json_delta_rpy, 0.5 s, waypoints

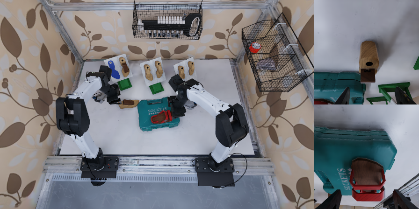R 267 -85 120, -6 30 -95, -97 -24 -1, 74. L 363 228 98, 8 -27 -96, 97 23 2, 62. Camera -122 -27 947, 47 3 -88, 1 -100 -2

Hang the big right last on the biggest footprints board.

{"left": {"position": {"x": -2.9, "y": 1.9, "z": -14.9}, "rotation": {"roll": 1.1, "pitch": 2.0, "yaw": 0.0}}}
